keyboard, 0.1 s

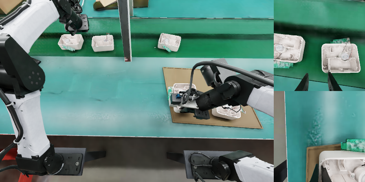R 181 479 140, -42 91 -1, 4 3 100, 3. L -276 417 546, -8 82 57, 99 1 12, 30. Camera 552, -1 90 43, 100 1 0

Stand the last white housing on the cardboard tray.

R> d4 f1 w1 x3
